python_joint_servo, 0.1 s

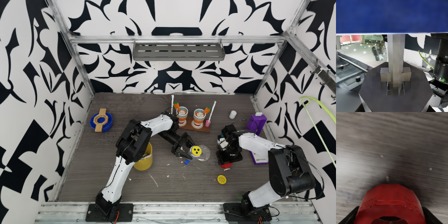R joints 12 89 47 -49 0 0, 230 -256 18, 0 0 -100, 21 -98 0, 64. L joints -39 131 99 -85 86 -61, 210 -68 157, -63 -77 -6, 77 -63 1, 48. Camera -151 59 883, 64 -1 -77, -1 -100 1
right.servo_j([0.203, 1.550, 0.816, -0.850, 0.003, 0.000])
right.gripper.move(0.064)
left.servo_j([-0.675, 2.287, 1.723, -1.475, 1.502, -1.060])
left.gripper.move(0.048)

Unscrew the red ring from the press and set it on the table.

right.servo_j([0.204, 1.557, 0.812, -0.838, 0.002, -0.001])
right.gripper.move(0.055)
left.gripper.move(0.005)
